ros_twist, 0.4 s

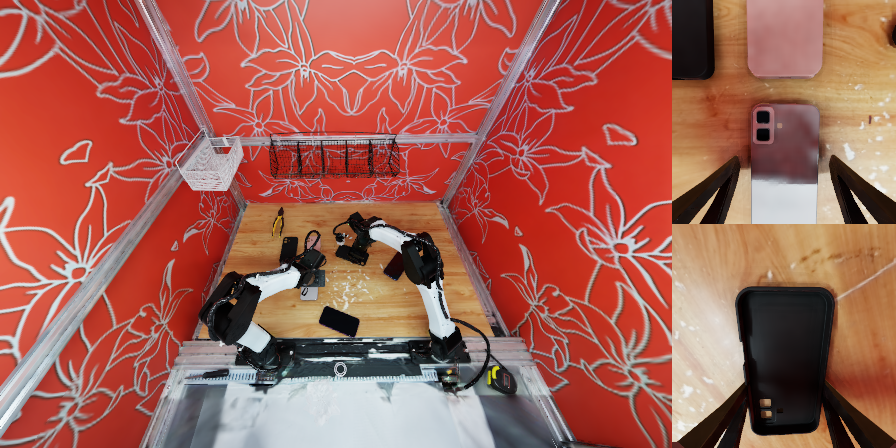R 394 -39 15, 8 18 -98, 91 -41 0, 74. L 271 168 23, 38 1 -92, 1 -100 0, 92. Camera -142 51 867, 65 0 -76, -1 -100 -1

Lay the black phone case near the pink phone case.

right_twist: {linear: {x: -0.033, y: 0.008, z: 0.151}, angular: {x: 0.48, y: -0.37, z: 0.40}}
right_gripper: {position: 0.063}
left_twist: {linear: {x: 0.016, y: -0.060, z: 0.128}, angular: {x: -1.26, y: -0.14, z: 0.28}}
left_gripper: {position: 0.094}
